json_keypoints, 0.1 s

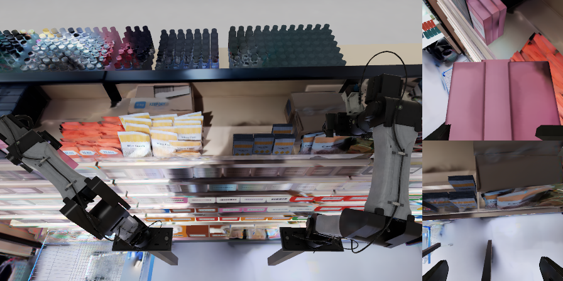R 267 -350 323, 46 -1 -89, -4 -100 -1, 92. L 223 610 270, 38 53 -76, 82 -58 0, 71. Camera -163 34 941, 53 2 -84, 0 -100 -2
{"right": {"points": [211.7, -349.2, 429.5, 268.8, -293.8, 323.6, 264.6, -406.0, 322.1]}, "left": {"points": [178.0, 546.3, 361.4, 260.1, 583.7, 270.1, 185.9, 636.3, 270.2]}}

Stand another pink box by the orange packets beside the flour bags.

{"right": {"points": [211.7, -349.1, 429.6, 268.8, -293.8, 323.6, 264.6, -405.9, 322.2]}, "left": {"points": [170.8, 516.6, 377.1, 261.8, 543.4, 292.0, 202.3, 605.3, 291.2]}}
